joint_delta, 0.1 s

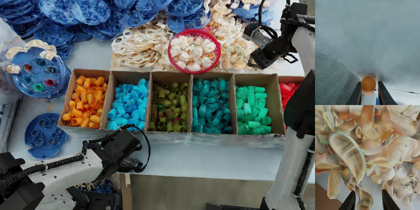R joints -7 145 126 -61 -16 -50, 530 -279 73, 20 25 -95, 70 -71 -3, 40. L joints -38 83 17 -17 -27 72, 182 216 18, 36 30 -88, -90 35 -25, 24. Camera 60 1 777, 36 7 -93, 9 -99 -4

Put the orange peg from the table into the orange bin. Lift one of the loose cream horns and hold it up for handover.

R500505515484500496493 L499497502497503498494
